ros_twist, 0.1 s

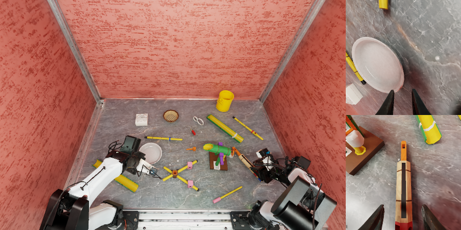R 228 -367 57, 60 38 -70, 52 -85 -1, 49. L 244 216 63, 35 -18 -92, -82 42 -39, 25. Camera -116 61 883, 63 -1 -77, 0 -100 1

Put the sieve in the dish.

right_twist: {linear: {x: 0.000, y: 0.000, z: 0.000}, angular: {x: 0.00, y: 0.00, z: 0.00}}
right_gripper: {position: 0.049}
left_twist: {linear: {x: 0.000, y: 0.000, z: 0.000}, angular: {x: 0.00, y: 0.00, z: 0.00}}
left_gripper: {position: 0.026}
